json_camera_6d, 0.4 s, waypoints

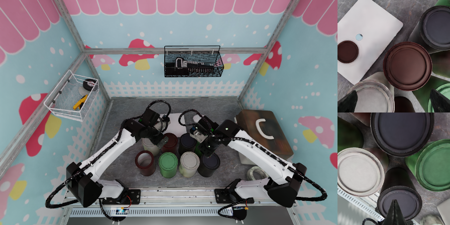R 180 194 711, -11 52 84, 72 -54 43, 0. L -47 130 766, 38 28 88, 68 56 -47, 99. Camera 878, 0 -63 -78
{"right": {"position": [0.180, 0.194, 0.711], "rotation": [-0.686, -0.656, 0.314, 0.719, -0.544, 0.433], "gripper": 0.000}, "left": {"position": [-0.047, 0.130, 0.766], "rotation": [0.629, -0.777, -0.023, 0.678, 0.563, -0.472], "gripper": 0.099}}

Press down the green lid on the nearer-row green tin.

{"right": {"position": [0.031, 0.221, 0.700], "rotation": [-0.883, -0.446, 0.145, 0.445, -0.699, 0.559], "gripper": 0.000}, "left": {"position": [-0.082, 0.027, 0.875], "rotation": [0.495, -0.867, -0.060, 0.793, 0.479, -0.376], "gripper": 0.100}}
